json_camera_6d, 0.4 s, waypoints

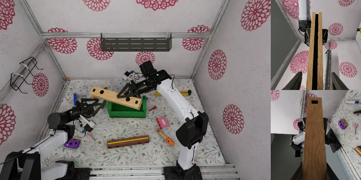R -70 33 653, -91 41 0, 18 40 90, 34. L -179 65 663, 92 -40 2, 17 43 89, 54. Camera 881, -1 -64 -77
{"right": {"position": [-0.070, 0.033, 0.653], "rotation": [-0.370, -0.818, 0.440, 0.180, 0.402, 0.898], "gripper": 0.034}, "left": {"position": [-0.179, 0.065, 0.663], "rotation": [0.361, 0.811, -0.461, 0.172, 0.428, 0.887], "gripper": 0.054}}

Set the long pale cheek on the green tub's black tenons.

{"right": {"position": [-0.070, 0.034, 0.654], "rotation": [-0.368, -0.817, 0.444, 0.184, 0.404, 0.896], "gripper": 0.000}, "left": {"position": [-0.128, 0.038, 0.669], "rotation": [0.353, 0.812, -0.464, 0.156, 0.438, 0.885], "gripper": 0.054}}
